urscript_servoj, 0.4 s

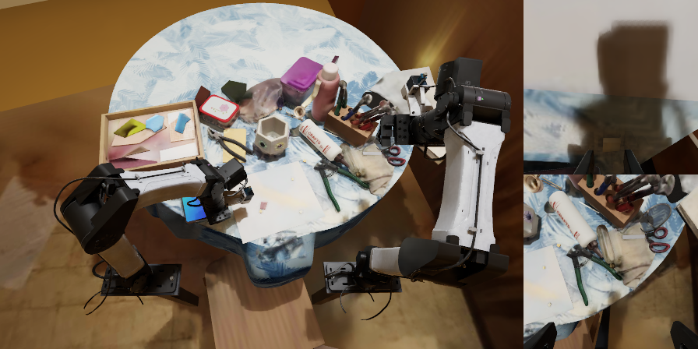R joints -13 78 97 -84 -7 -12, 274 -356 301, 44 2 -90, 0 -100 -2, 95. L joints -48 98 56 -49 0 19, 182 107 22, -1 2 -100, -92 -38 0, 25. Camera -127 -16 857, 48 -1 -88, -1 -100 1
servoj([-0.2345, 1.3554, 1.6921, -1.4711, -0.1189, -0.2108]) # right
rq_move(0) # right
servoj([-0.8381, 1.7112, 0.9745, -0.8610, -0.0032, 0.3326]) # left
rq_move(187) # left

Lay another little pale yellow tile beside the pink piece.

servoj([-0.8412, 1.7224, 0.9575, -0.8243, 0.0027, 0.3260]) # left
rq_move(185) # left
